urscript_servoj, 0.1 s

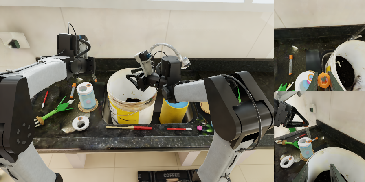R joints 14 100 52 32 -40 -8, 427 -10 246, 55 81 -20, 82 -57 -4, 39. L joints -5 94 70 -11 5 -2, 480 168 252, 79 -17 -58, -15 -99 9, 19. Camera -120 6 702, 70 -6 -71, -4 -100 4
servoj([0.2478, 1.7379, 0.9076, 0.5534, -0.7020, -0.1421]) # right
rq_move(147) # right
servoj([-0.0920, 1.6485, 1.2131, -0.1927, 0.0948, -0.0416]) # left
rq_move(203) # left

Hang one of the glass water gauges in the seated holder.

rq_move(146) # right
servoj([-0.0716, 1.6034, 1.1272, -0.1078, 0.0091, -0.0026]) # left
rq_move(220) # left
